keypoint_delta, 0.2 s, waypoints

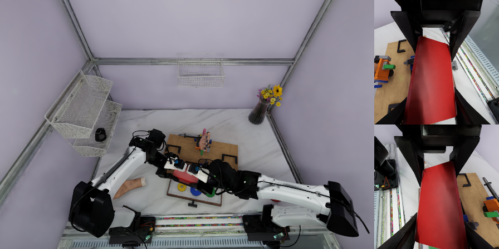R 42 712 279, -71 62 33, 33 -12 94, 58. L -29 709 302, 71 68 -17, -33 12 -94, 58. Camera 883, 1 77 63, 100 -1 0

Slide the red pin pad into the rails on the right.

R500500500514495538486505462 L500500500511496532488504468
